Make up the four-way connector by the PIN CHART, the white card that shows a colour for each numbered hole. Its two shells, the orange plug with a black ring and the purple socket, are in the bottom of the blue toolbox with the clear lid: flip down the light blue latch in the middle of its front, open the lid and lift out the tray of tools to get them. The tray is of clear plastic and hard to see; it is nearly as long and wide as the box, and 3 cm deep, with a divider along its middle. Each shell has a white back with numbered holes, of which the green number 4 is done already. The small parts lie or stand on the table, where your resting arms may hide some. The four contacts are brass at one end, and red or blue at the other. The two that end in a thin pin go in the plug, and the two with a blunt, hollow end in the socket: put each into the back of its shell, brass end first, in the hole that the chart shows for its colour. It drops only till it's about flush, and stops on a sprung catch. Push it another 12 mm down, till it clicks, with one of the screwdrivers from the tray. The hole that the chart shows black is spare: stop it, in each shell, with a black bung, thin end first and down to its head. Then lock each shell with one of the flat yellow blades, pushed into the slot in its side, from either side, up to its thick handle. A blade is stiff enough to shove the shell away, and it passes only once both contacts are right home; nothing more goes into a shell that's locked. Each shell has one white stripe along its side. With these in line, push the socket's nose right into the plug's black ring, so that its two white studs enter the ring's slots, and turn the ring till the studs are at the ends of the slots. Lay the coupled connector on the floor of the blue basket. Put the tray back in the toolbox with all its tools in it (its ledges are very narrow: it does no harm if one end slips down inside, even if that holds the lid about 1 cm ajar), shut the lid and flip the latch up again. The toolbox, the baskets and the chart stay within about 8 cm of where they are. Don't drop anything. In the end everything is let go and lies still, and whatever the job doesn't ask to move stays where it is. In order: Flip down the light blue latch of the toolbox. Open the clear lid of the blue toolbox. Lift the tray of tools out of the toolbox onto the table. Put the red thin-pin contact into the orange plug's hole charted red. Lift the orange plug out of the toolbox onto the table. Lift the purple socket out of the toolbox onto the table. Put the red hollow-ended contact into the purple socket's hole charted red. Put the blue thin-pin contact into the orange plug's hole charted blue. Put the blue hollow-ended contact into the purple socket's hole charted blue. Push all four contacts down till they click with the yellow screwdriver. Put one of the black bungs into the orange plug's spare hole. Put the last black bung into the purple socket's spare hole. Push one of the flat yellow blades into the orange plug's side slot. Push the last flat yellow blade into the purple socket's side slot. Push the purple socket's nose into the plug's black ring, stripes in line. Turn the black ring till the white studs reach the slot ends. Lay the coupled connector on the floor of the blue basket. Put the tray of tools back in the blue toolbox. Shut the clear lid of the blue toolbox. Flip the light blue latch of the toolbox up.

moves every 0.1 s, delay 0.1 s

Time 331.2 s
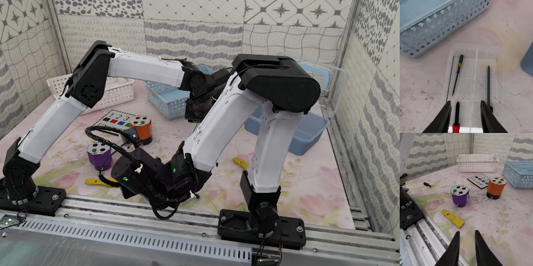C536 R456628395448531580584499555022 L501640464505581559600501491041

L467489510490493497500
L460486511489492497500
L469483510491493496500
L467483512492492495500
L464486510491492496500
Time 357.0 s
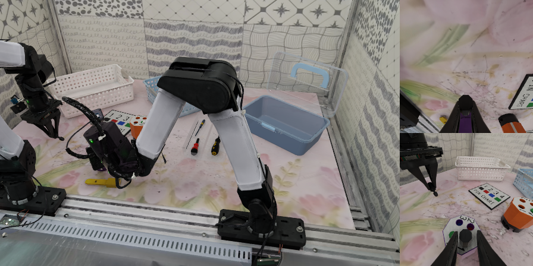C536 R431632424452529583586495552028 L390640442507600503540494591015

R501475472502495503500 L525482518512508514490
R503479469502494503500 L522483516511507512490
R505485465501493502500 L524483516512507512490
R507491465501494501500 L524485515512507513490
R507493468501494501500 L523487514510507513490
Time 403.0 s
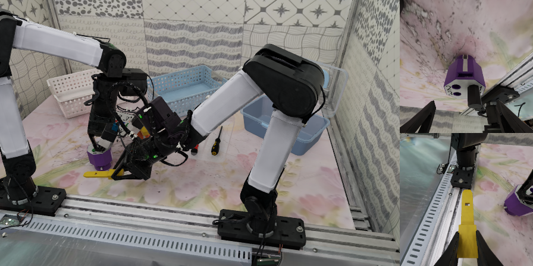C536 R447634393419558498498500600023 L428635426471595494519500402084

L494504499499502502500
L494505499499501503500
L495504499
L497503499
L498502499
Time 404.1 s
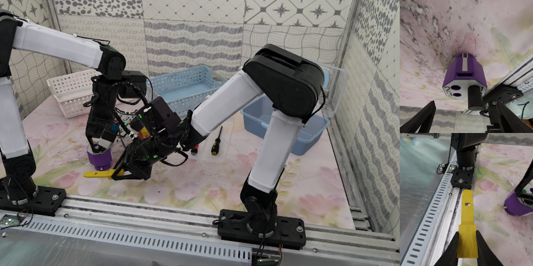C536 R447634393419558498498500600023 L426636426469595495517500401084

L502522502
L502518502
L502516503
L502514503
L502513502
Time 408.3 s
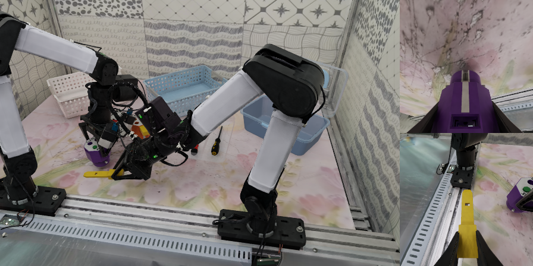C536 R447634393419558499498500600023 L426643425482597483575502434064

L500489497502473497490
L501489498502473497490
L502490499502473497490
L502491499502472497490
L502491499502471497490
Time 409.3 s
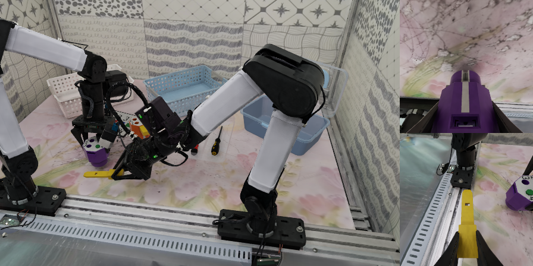C536 R447634393419558499498500600023 L425643425496597476600502493064

L504492501500469497490
L504492501500470497490
L505492501499470497490
R500501502500508499490 L505492502499469497490
R500503504500515498490 L505493502499469497490
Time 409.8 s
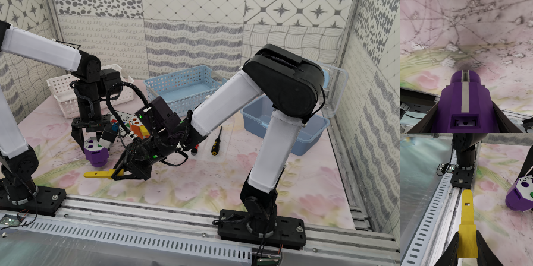C536 R447635393419559500499499600023 L426643425505597474595503531064

R500503505500522498490 L505493502499470497490
R499500509500526500490 L505492502499472497490
R500497513501530502490 L506494503499476496490
R501497516501532503490 L506496503500480496490
R502497516501532503490 L506502503500486497490
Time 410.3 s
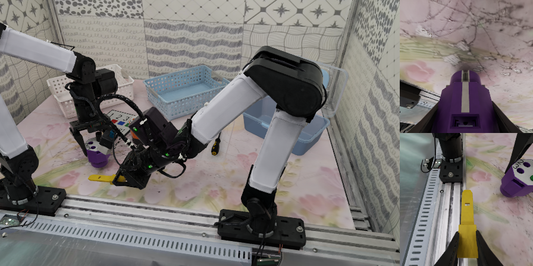C536 R448639392425564519523499597023 L426644426513596475582504557064

R503497517501533504490 L506507504501491497490
R505499517502533504490 L506507504502495497490
R506502516502533504490 L505508503501496497490
R506503516502532504490 L504504503501497497490
R506502516502532505490 L504502503501497497490
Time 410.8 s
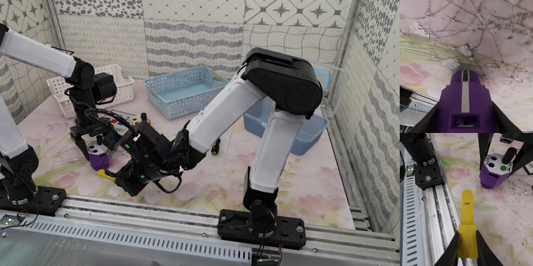C536 R450640394434563541551497586023 L426647426515596476578503562064

R503498516503529506490 L504502503501498498490
R501495515503527506490 L505502503
R497495518503520505490 L505502503
R495496520503514504490 L505502503
R494498519503509503490 L504502503
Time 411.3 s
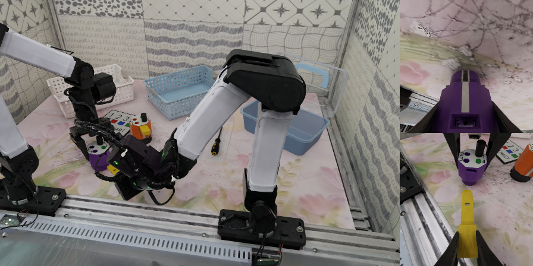C536 R451642397446560559572497569023 L426647426516596475578503563064

R492496518502506503490 L504502503
R489493516502505504490 L504502503
R486491514502503504490 L505502503
R485492512502502503490 L505502503
R486493512502501502490 L505502503
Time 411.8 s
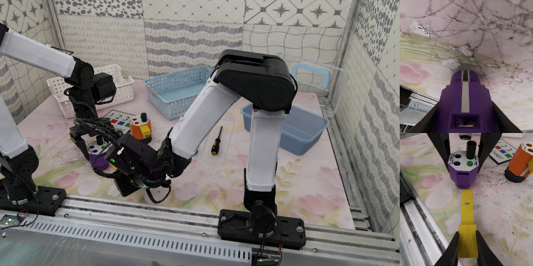C536 R450643402449560562576497565023 L426647426516596475578503563064

R487494510 L504502503
R489495507 L504502503
R491495504 L504502503
R492495503 L505502503
R492495504 L505502503
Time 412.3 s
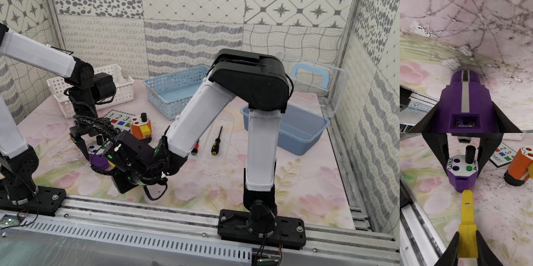C536 R449643403450560563576496565023 L426647426516596475578503563064

R492495504 L505502503
R493496503 L504502503
R496497502 L504502503
R498499501 L504502503
L505502503
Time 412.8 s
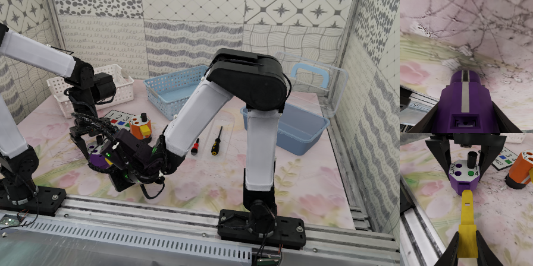C536 R447642404448558563576497565023 L426647426516596475578503563064

L505502503
L504502503
L504502503
R499501501500501501490 L504502503
R497501501500501502490 L505502503
R495501501499501503490 L505502503
R494500502499501504490 L505502503
R493500502499501504490 L504502503
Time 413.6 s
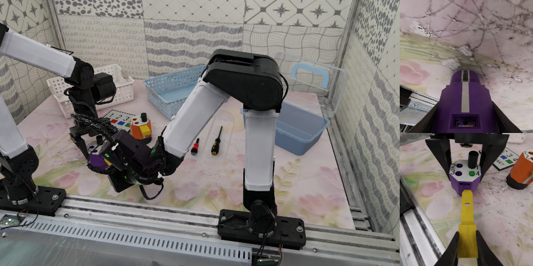C536 R446642405448558563576498565023 L426647426516596475578503563064

R493500501499501504490 L504502503
R495500500499501503490 L504502503
R497499500499501503490 L504502503
R498499500499501503490 L505502503
L505502503
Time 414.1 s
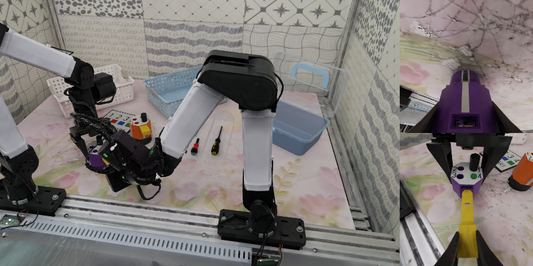C536 R444642405447556563577500564023 L426647426516596475578503563064

L505502503
L504502503
L504502503
L504502503
L505502503
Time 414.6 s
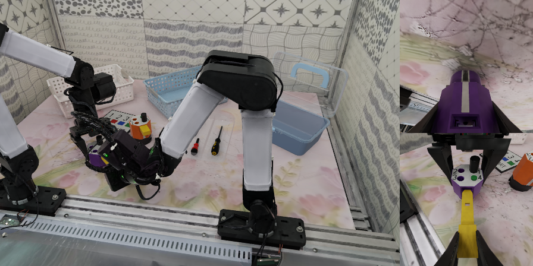C536 R444642405446556563577502564023 L426647426516596475578503563064

L505502503
L504502503
L504502503
L504502503
L505502503
L505502503
L504502503
L504502503
L504502503
L505502503
L505502503
L505502503
R500500501 L504502503
R499499502 L504502503
R497499503 L504502503
R496498504 L505502503
R496498503 L504502503
R495495502 L504502503
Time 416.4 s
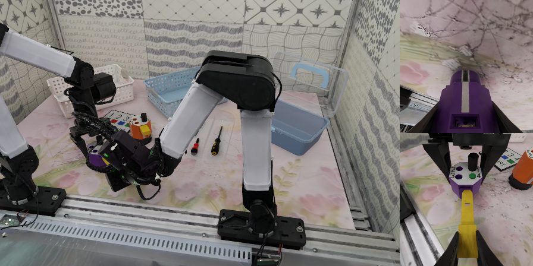C536 R444643406447557563578502563023 L426647426516596475578503563064

R495494502 L504502503
R495494501 L505502503
R495494501 L505502503
R495494501 L505502503
R495494501 L504502503
R496495501 L504502503
R496495501 L504502503
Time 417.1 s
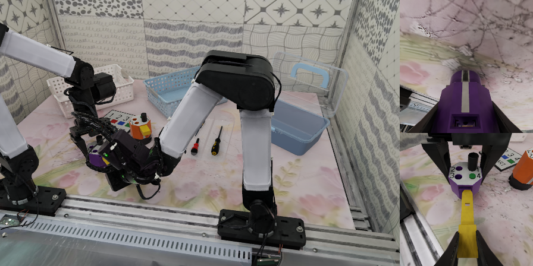C536 R444643406447557563577501563023 L426647426516596475578503563064

R496493501 L505502503
R496492501 L505502503
R496492501 L504502503
R496492501501500503490 L504502503
R496492501501500504490 L504502503
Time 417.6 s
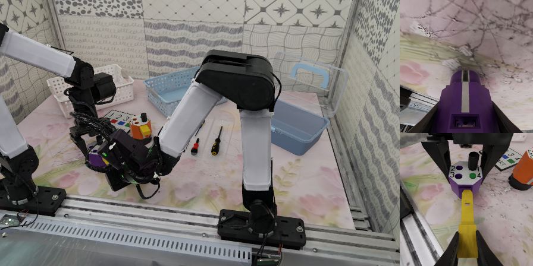C536 R444643406448558563577500564023 L426647426516596475578503563064

R496492501500500504490 L505502503
R496492501500500504490 L505502503
R496492501500500504490 L505502503
R496492501500500504490 L504502503
R496493501500500504490 L504502503
R497493501500500504490 L504502503
R498494499501500504490 L505502503
R499496497501500503490 L505502503
R501498495501500503490 L504502503
R502498495501501503490 L504502503
R502498496501501503490 L504502503
R502499496 L504502503
R503500497 L504502503
R505501498 L504502503
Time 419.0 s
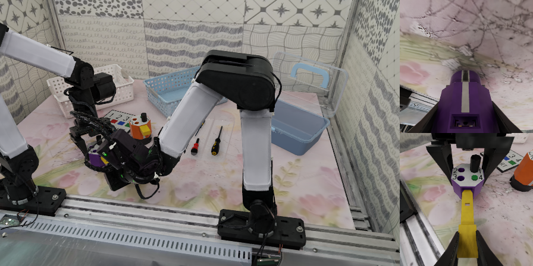C536 R443642406446556563577502564023 L426647426516596475578503563064

R508505497 L505502503
R508505497 L505502503
R507505498 L505502503
R506505500 L504502503
R506506501 L504502503
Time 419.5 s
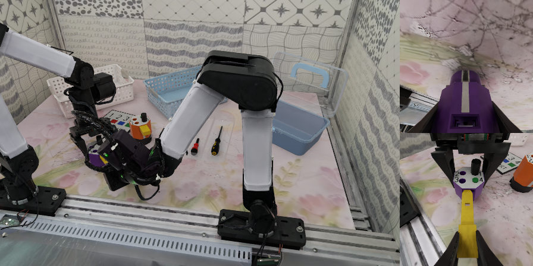C536 R443641405445554564577503564023 L426647426516596475578503563064

R505506500 L504502503
R504506500 L504502503
R503504500 L504502503
R502504500 L504502503
R502503500 L505502503
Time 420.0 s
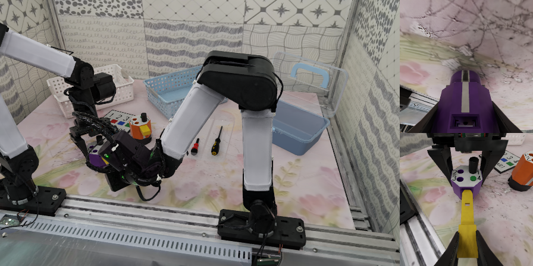C536 R444642405446555564578502563023 L426647426516596475578503563064

R501502500 L505502503
L505502503
L504502503
L504502503
L504502503
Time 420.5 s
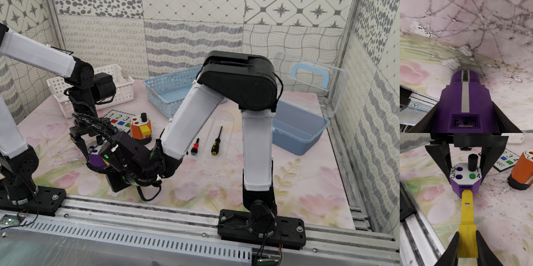C536 R444643405447556564578502563023 L426647426516596475578503563064

R497499501499499501490 L504502503
R495498503 L504502503
R494498503 L504502503
R493497504 L505502503
R492497503 L505502503
R492497501 L504502503
R492497500 L504502503
R493498500 L504502503
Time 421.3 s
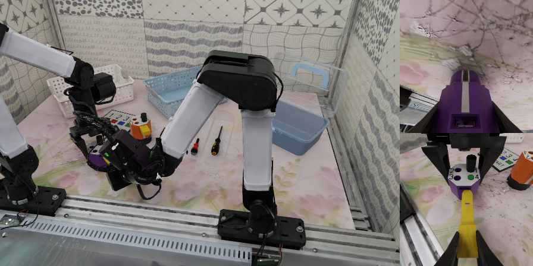C536 R444643406447556564578502563023 L426647426516596475578503563064

R493498500 L505502503
R493498500 L504502503
R494498500 L504502503
R496500500 L504502503
R498502500 L505502503
R499502500 L505502503
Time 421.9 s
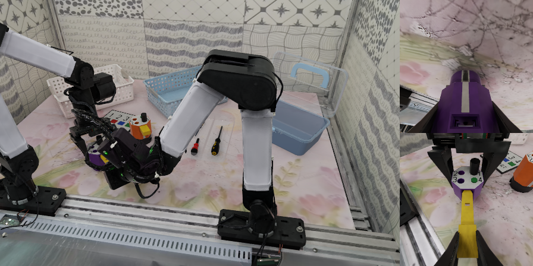C536 R443642406446556563577503564023 L426647426516596475578503563064

L505502503
L504502503
R498500503 L504502503
R495500506 L504502503
R491499510 L504502503
R489499512 L504502503
